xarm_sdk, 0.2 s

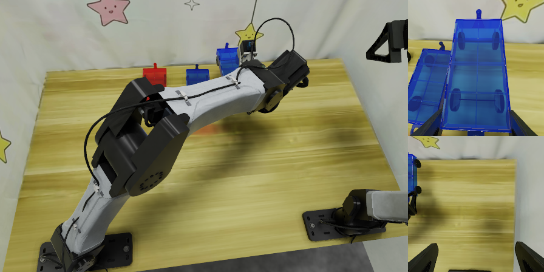R 276 -346 300, 45 3 -89, 2 -100 -3, 92. L 365 -87 108, 72 4 -69, 5 -100 -1, 71. Camera -38 87 631, 44 -11 -89, -12 -99 6
right.set_servo_cartesian([275.6, -345.8, 300.2, -178.2, -26.9, 0.2])
right.set_gripper_position(847)
left.set_servo_cartesian([364.7, -86.5, 108.0, -179.2, -46.2, 2.1])
left.set_gripper_position(657)

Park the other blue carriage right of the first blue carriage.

right.set_servo_cartesian([275.5, -345.8, 300.2, -178.2, -26.8, 0.2])
right.set_gripper_position(846)
left.set_servo_cartesian([358.4, -103.9, 83.3, -178.6, -44.5, -3.0])
left.set_gripper_position(275)
